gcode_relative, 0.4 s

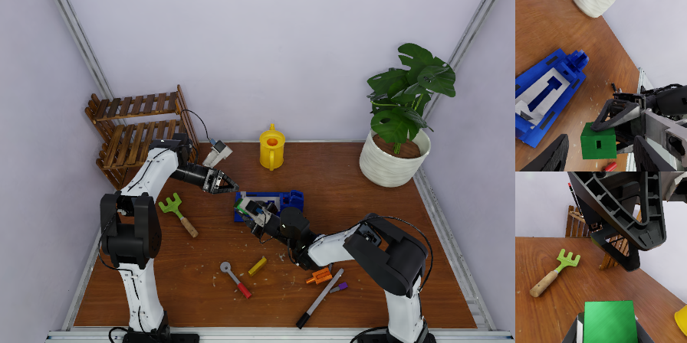R 345 97 145, 59 80 -9, 78 -55 31, 37. L 386 127 196, -5 -90 -44, -64 -31 70, 61. Camera -108 43 882, 63 1 -78, 0 -100 -1

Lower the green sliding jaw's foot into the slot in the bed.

T1 G91 G1 X8.8 Y-5.3 Z5.1 A2.1 B-0.8 C-3.5 S0.0
T2 G91 G1 X-0.1 Y-0.2 Z0.8 A-0.1 B0.1 C0.1 S61.1
